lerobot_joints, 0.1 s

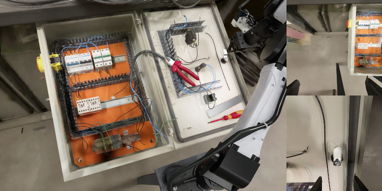R joints -45 156 127 -56 -8 -41, 386 -590 -63, 17 3 -98, -7 -100 -4, 42. L joints 12 78 99 -84 6 12, 278 275 318, 47 1 -88, -2 -100 -2, 92. Camera 56 1 549, 34 -25 -91, -30 -94 15
{"right_j1.pos": -45.5, "right_j2.pos": 155.7, "right_j3.pos": 127.2, "right_j4.pos": -56.4, "right_j5.pos": -7.7, "right_j6.pos": -41.1, "right_grip.pos": 46, "left_j1.pos": 12.1, "left_j2.pos": 77.7, "left_j3.pos": 98.9, "left_j4.pos": -83.8, "left_j5.pos": 5.6, "left_j6.pos": 12.3, "left_grip.pos": 100}

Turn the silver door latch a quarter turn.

{"right_j1.pos": -44.5, "right_j2.pos": 161.0, "right_j3.pos": 132.4, "right_j4.pos": -56.7, "right_j5.pos": -7.6, "right_j6.pos": -39.8, "right_grip.pos": 45, "left_j1.pos": 12.1, "left_j2.pos": 77.7, "left_j3.pos": 98.9, "left_j4.pos": -83.8, "left_j5.pos": 5.6, "left_j6.pos": 12.3, "left_grip.pos": 100}
